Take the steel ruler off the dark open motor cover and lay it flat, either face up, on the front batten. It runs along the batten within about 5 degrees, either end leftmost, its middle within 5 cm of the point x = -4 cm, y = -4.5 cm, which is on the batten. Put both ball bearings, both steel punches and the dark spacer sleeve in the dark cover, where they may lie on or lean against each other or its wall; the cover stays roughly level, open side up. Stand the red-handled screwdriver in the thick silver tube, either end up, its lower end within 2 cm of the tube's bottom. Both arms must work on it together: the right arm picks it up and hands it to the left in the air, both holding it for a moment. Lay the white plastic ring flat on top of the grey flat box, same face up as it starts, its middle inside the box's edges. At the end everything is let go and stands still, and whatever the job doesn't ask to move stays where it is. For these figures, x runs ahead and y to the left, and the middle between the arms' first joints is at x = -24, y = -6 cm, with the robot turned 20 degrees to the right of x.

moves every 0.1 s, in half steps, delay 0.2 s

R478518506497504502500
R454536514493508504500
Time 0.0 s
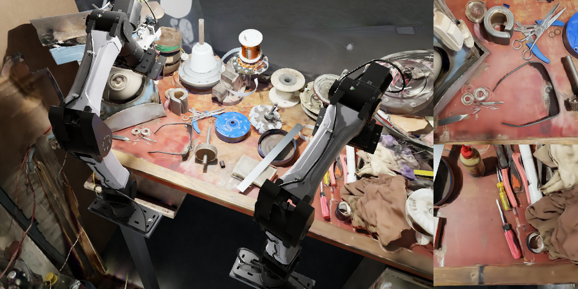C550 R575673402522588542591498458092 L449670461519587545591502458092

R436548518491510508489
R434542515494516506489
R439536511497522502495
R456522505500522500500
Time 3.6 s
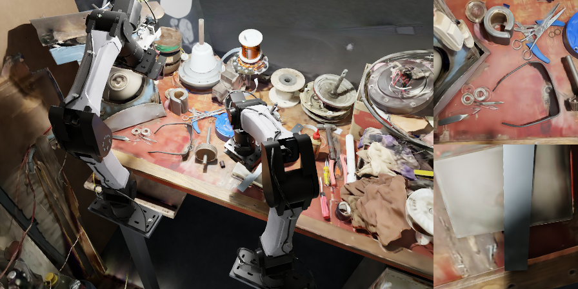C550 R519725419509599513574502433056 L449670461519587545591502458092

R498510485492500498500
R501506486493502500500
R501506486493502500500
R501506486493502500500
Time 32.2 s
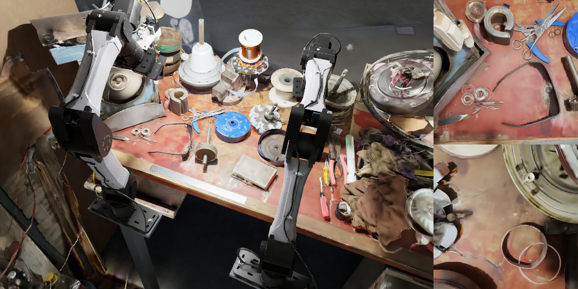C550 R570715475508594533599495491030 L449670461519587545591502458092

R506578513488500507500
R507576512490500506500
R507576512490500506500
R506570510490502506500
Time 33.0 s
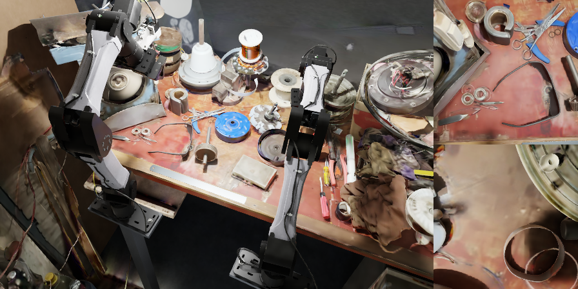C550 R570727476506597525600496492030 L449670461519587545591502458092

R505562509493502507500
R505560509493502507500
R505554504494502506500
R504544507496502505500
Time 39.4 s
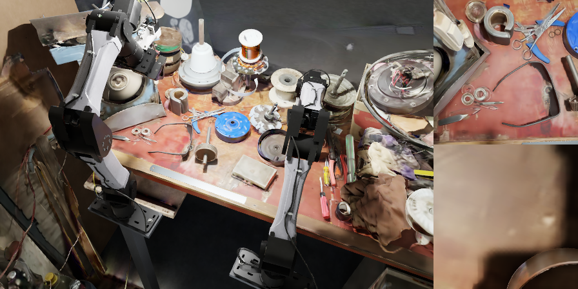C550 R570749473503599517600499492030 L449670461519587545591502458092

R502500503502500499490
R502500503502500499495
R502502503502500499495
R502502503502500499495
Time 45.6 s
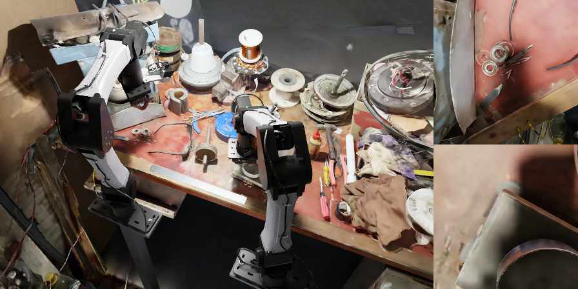C550 R520736431501599517600499496017 L438696459497597523546522414065

R558446460487504494506 L472544503492532529500
R570456453483502492500 L472544501491530527500
R580464454483500492505 L474544500489530528492
R580470454485498491505 L474544500489530528492
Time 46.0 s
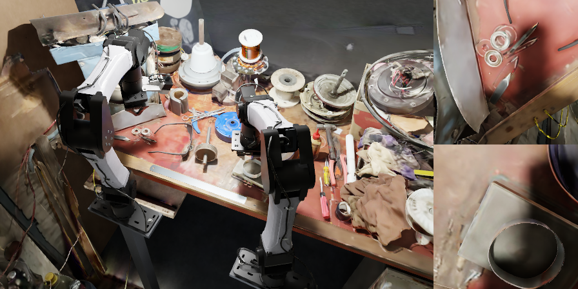C550 R526728428503599513600498494023 L434702459487597521528524407064

R583474452484496489500 L476544498489530528495
R562478460488496491500 L480534498490524522500
R563482457485494491505 L480534498490524522495
R568484454484494489505 L480536498489526523500
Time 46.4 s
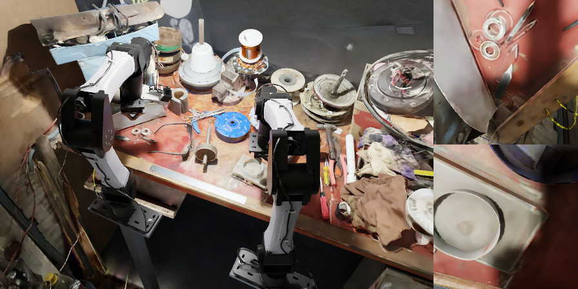C550 R538726423506600506600494493027 L432708459480596520514523404055

R582486446481496488500 L478544495488530526500
R563486454485496491500 L481536495487524522500
R562486453484496489505 L479534496490524522500
R566488448482494490505 L478534499489526523500
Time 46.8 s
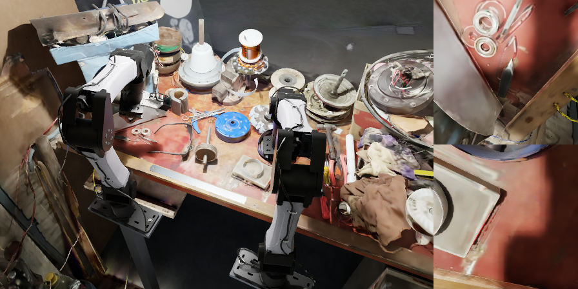C550 R547725419509600501599491493032 L430712459475595520503521402051

R578488440479496489500 L477542497488528526500
R565488449482496490500 L481532495487524522500
R561492446480494491505 L480534498489520521494
R563496445478494490505 L478538502492516517494
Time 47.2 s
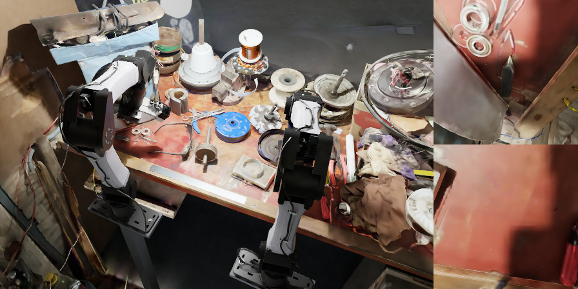C550 R560725413513599495599486493036 L427717459469593520490518402051

R571498443475494490500 L475546501490516518500
R558500448479496492500 L478538499491512515500
R543514455480494494500 L477540505493510511500
R530528461482494497500 L474542507494506509500
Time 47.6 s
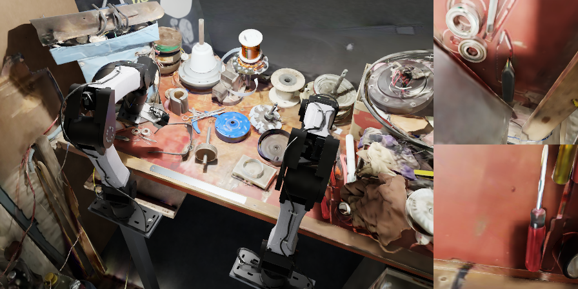C550 R568724409517598490598482494041 L426722460466592521483516403046

R526536463483496499500 L471548506494502509500
R527536472487498498500 L473544505494502509500
R522536482491498496500 L477536505495502508500
R515536486492498498500 L478530502494502506500
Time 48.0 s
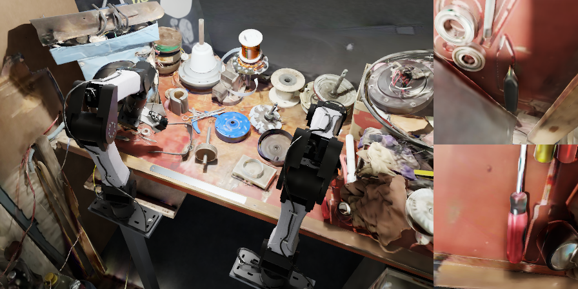C550 R573727404519597486598481497041 L424727462465591521481515403046

R510534489492498498500 L478528499494502506500
R510532489492500498500 L481528495494502506500
R510530489492500498500 L481528493493502507500
R509532488493502500500 L481528493491502505500
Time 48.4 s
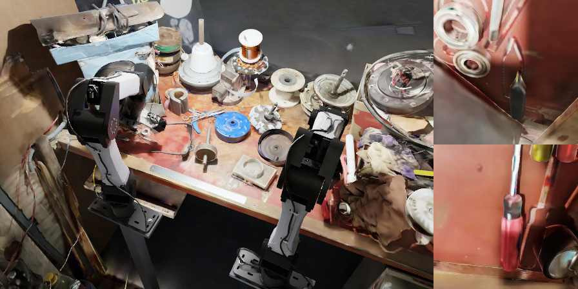C550 R575730403520597485598480498041 L423730465465591523480516403046

R508528486493502500500 L481526493491500505500
R506522487491502501500 L485522491491500505500
R504518488491500501500 L487518487491502505500
R504514488491500501500 L488514484491502505500
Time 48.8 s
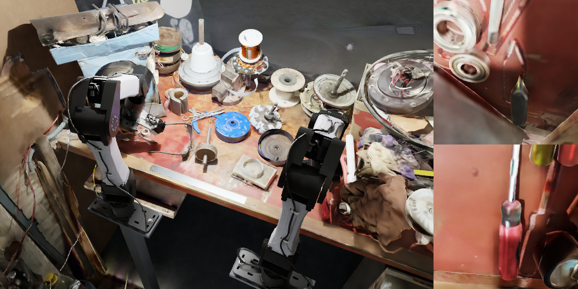C550 R576733403520597486598480498041 L422733465464591523480516403046

R504512488493500500500 L487514482490502506500
R503512486493500500500 L488512484490500506500
R502512487491502501500 L488512484491500505500
R502512487491502501500 L488512484491500505500
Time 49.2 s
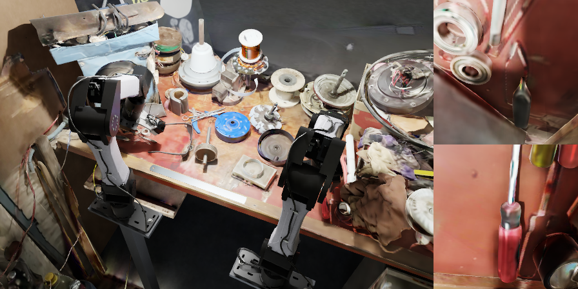C550 R576733403520597486598480498041 L421733466465591523479516404046

R502512487491502501500 L488512484491500505500
R502512487491502501500 L490512483491500505500
R503512486491502501500 L489512481490500506500
R502512487491502501500 L488512484491500505500
R502510487493502500500 L489510486491500505500
R503506489493502500500 L490510487493500504500
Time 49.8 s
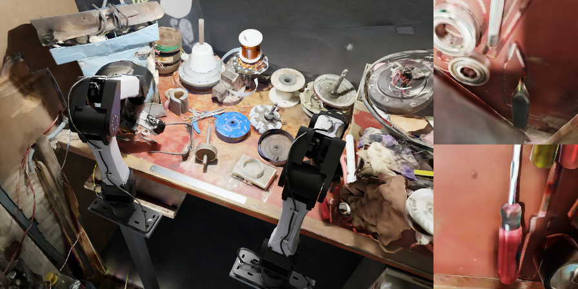C550 R576734403520597485598480499041 L421733465464591523479516403046

R503506489493502500500 L490510487493500504500
R503506489493502500500 L490510487493500504500
R503506489495502499500 L490510487493500504500
R500506488495502499500 L490508487493500504500
R501506490 L491508489493500504500
R499506491 L492506491493500504500
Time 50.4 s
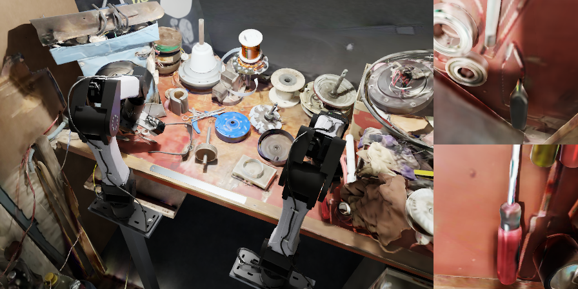C550 R576734403520597484598479499041 L421734465464591522479516403046

R499506491 L492506491493500504500
R499506491 L492504491495500503500
R499506491 L493504493
R499506491 L493504493
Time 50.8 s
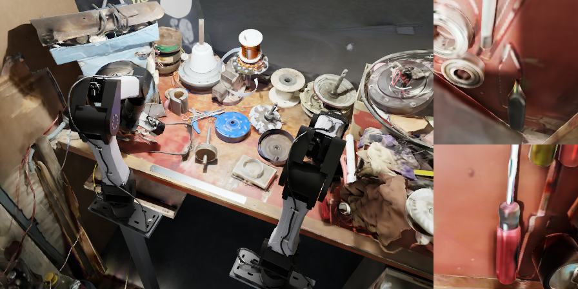C550 R576734403520597484598479499041 L421734465464591522479515403046

R499504491 L493504493
R499504494 L493502493
R500502496 L495502491
R500502496 L495502491
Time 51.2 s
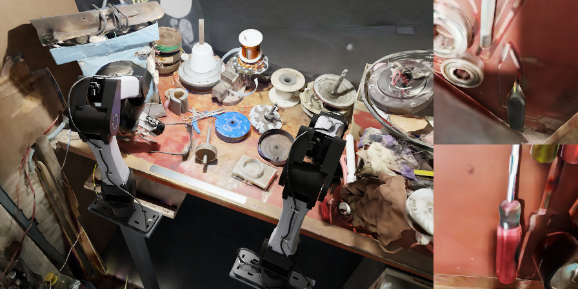C550 R576734402520596483598479499041 L421734465464591522479515403046

R500502496 L496504493
R498502497 L496504493
L496504493
L496504493
L495508491
L493514493
L493518493
L493520497
L494518501
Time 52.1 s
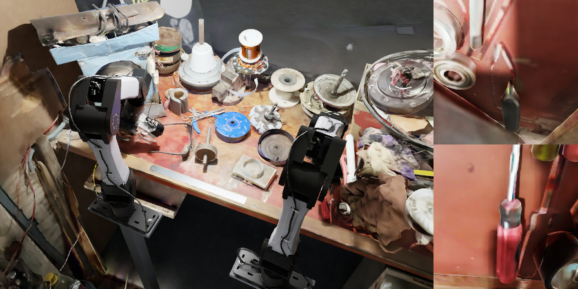C550 R576735402520596483598479499041 L420735464463591520479513403046

L495514503
L496512505
L496514505
L495516503
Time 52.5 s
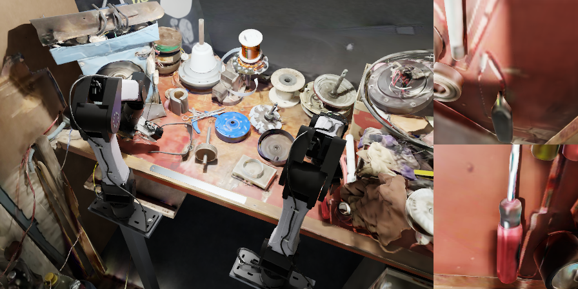C550 R576735402520596483598479498041 L419738463463591519479512403046

L495518503
L498514504
L497514507
L497514507
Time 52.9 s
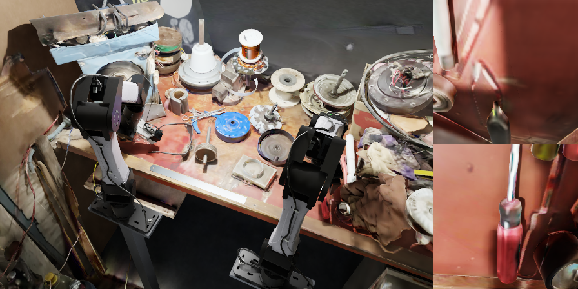C550 R576735402520596483598479498041 L418741463463591519479512403046

L494516506
L496512505
L497514507
L497514507
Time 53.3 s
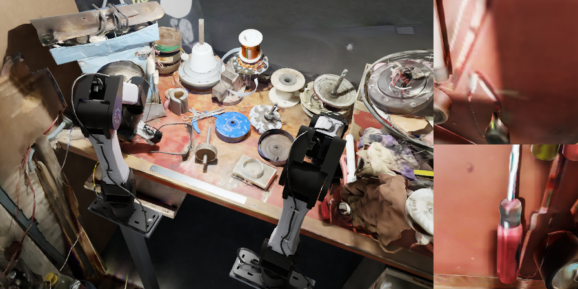C550 R576735402520596483598479498041 L418743463463591519479512403046

L499514505
L499514503
L500516504
L500518504
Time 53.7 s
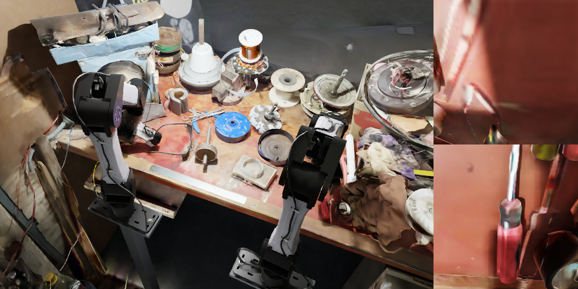C550 R576735402520596483598479498041 L417745464462591519479512403046

L500520504
L500526500
L500500500
L500500500500500500500
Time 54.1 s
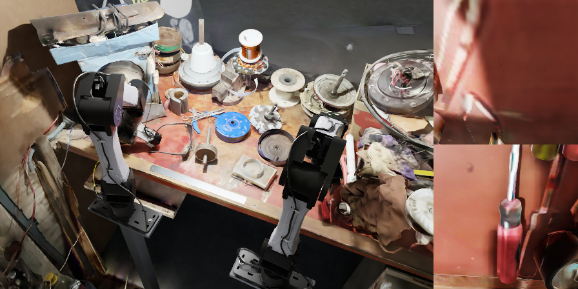C550 R576735402520596483598479498041 L417746464462590520479513403046

hold
hold
L501500502500500500460
L501500502500500500460
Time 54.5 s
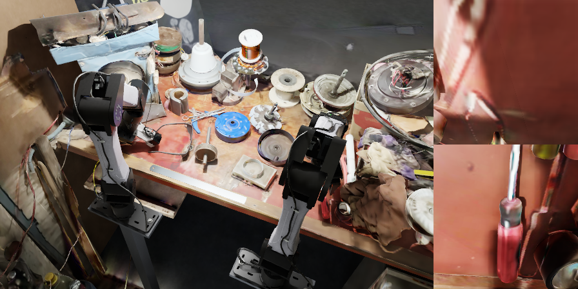C550 R576735401520596482598479498041 L417746464461590520479513403046

L501500502500500500476
L501502502500500500485
L501500502500500500484
L501500502500500500484
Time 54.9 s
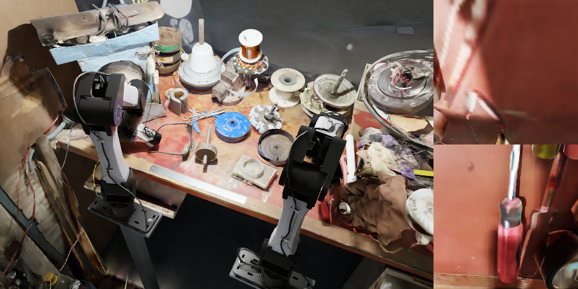C550 R576735401520596482598479498041 L416746464461590520479513403016

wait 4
L510476496
L516450492
L523414488500496496490
L529378489504492491490
L550360490507482481490
L572366480502474473490
L591412465497472472490
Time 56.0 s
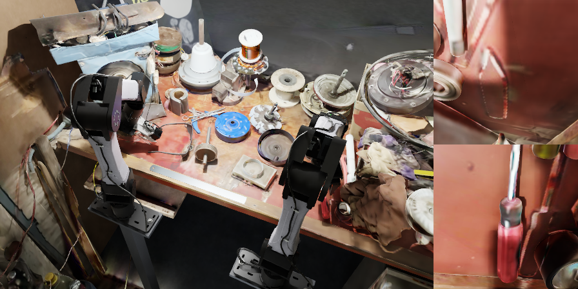C550 R576735401520596482598479498041 L419733465463590521481515403016

L597452455492470472490
L596476451492470475490
L570482462493474481490
L572482475497474480490
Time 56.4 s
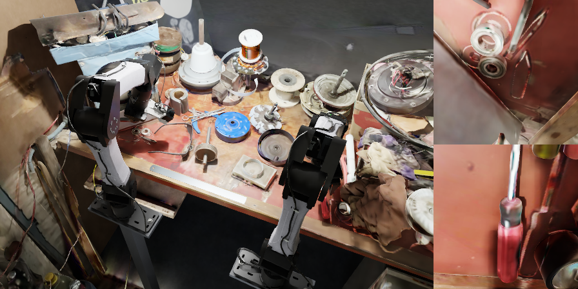C550 R576735401520596482598479498041 L432723464470594519490517402016

L577486481497474480490
L592486481496474479490
L577486484497478480490
L576484482497476480490
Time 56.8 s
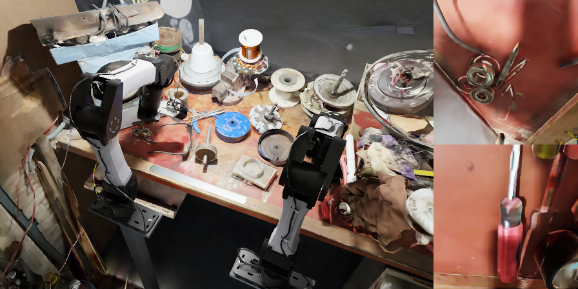C550 R576735401520596482598479498041 L443722461476596516499516401016

L579484480497476480490
L595482482498476478490
L577484484498480482490
L574484483496476482490
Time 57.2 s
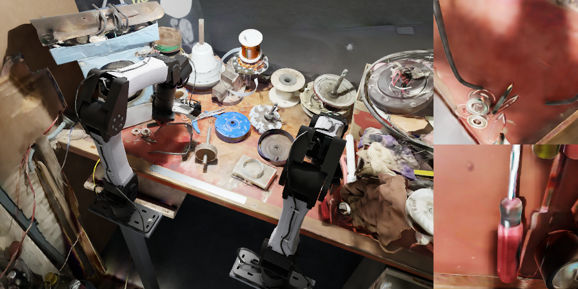C550 R576735401520596482598479498041 L455721460482597514507516402016

L580484482496476482490
L595484482496476479490
L577484481496480482490
L576484482496478482490
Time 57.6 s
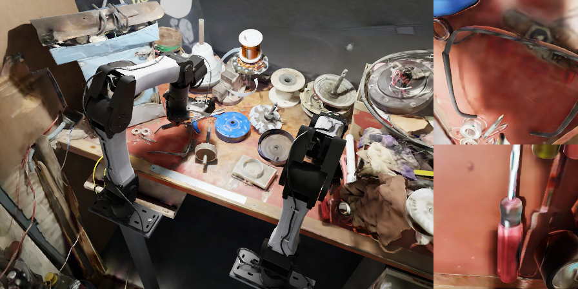C550 R576735401520596482598479498041 L467721460488598514516515402016

L581482483496476479490
L597482483496476479490
L578484483496480482490
L579484484496478479490
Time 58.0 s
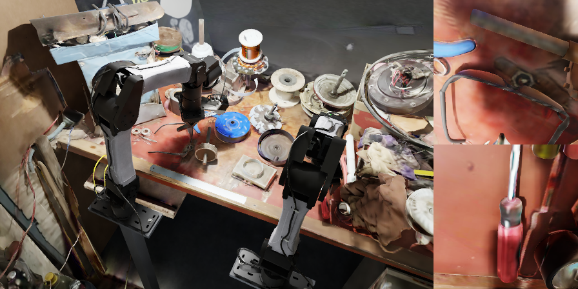C550 R576735401520596482598479498041 L480720458495599513525514404016

L582482485496476479490
L599480486497476476490
L586482487498482478490
L586482487498480478490
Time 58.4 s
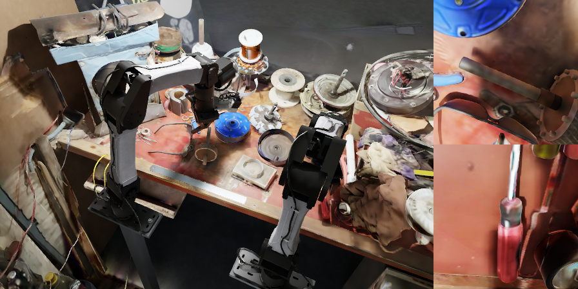C550 R576735401520596482598479498041 L490720457499599512532512406016

L591482491498478478490
L608478493499476475490
L591480489498482478490
L589482488497480476490
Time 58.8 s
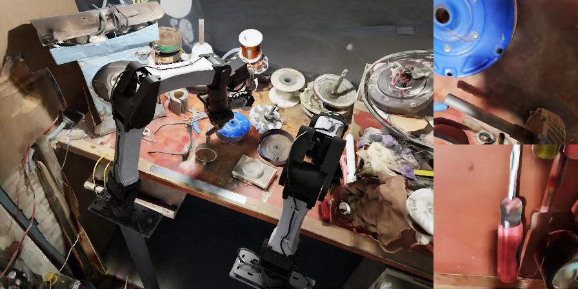C550 R576735401520596482598479498041 L503720456505599512540509409016

L593480490499478475490
L610478492499478472490
L594478492499482475490
L595478491498482473490
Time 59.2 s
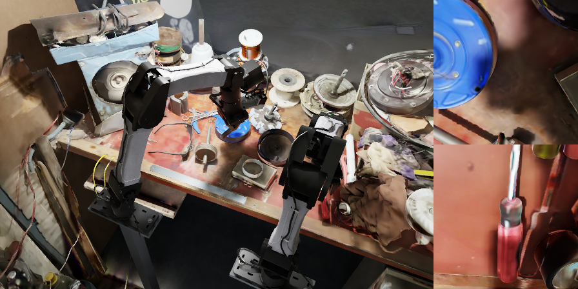C550 R576735401520596482598479498041 L512720455509599512547506412016

L596478493498480473490
L611476493499478472490
L597478490500484474490
L594490489499482475490
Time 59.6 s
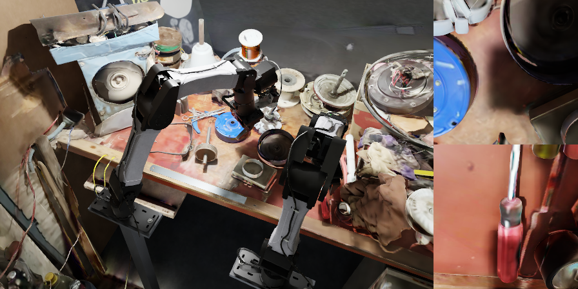C550 R576735401520596482598479498041 L526719454516598514554503416016

L594502492497480476490
L588502495497482476490
L577522495493486488490
L560538494488490500490
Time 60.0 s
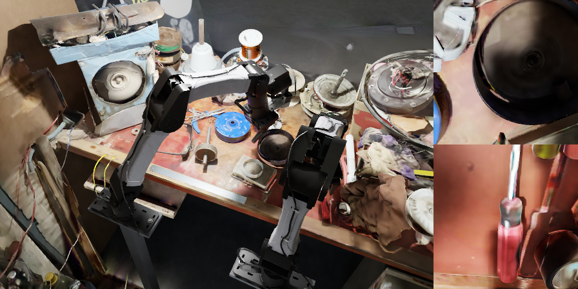C550 R576735401520596482598479498041 L537722453520597515560499420016

L546550495488494507490
L523564488483496515490
L506552480487498513490
L505530481490498506490
